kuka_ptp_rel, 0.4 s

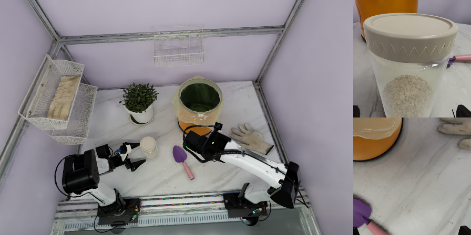R joints 55 82 76 -79 28 79, 209 -144 187, 41 -21 -89, -43 -90 2, 95. L joints 17 98 19 19 81 57, 251 204 65, 35 -93 -12, -93 -36 4, 95. Camera -90 11 983, 51 -1 -86, -5 -100 -2

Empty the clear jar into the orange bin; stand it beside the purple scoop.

L: PTP_REL {A1 -4.77, A2 9.46, A3 -1.62, A4 28.14, A5 -0.75, A6 -17.03}
